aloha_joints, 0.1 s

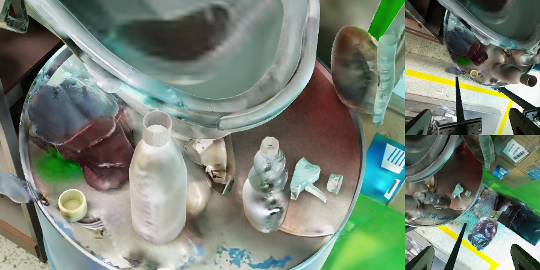R joints -16 82 91 -77 -13 -29, 302 -274 315, 42 12 -90, 28 -96 0, 90. L joints 8 86 105 -92 14 5, 287 230 344, 30 -20 -93, -2 -98 20, 92. Camera -116 -36 784, 58 3 -81, 18 -98 10
[0.139, 1.504, 1.824, -1.606, 0.242, 0.094, 1.00, -0.276, 1.423, 1.587, -1.346, -0.233, -0.508, 0.98]

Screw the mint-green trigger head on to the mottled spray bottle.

[0.072, 1.573, 1.872, -1.612, 0.408, -0.010, 0.90, -0.318, 1.509, 1.526, -1.278, -0.359, -0.781, 0.88]
